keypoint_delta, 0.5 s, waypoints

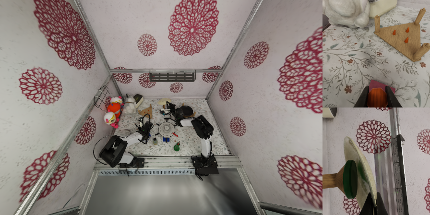R 58 677 625, -51 -15 85, 7 -99 -13, 4. L -191 815 451, -33 54 78, 93 3 37, 24. Camera 897, 0 77 64, 100 1 0

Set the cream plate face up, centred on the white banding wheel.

R500502499501499499500508501 L501497501488493498510496506
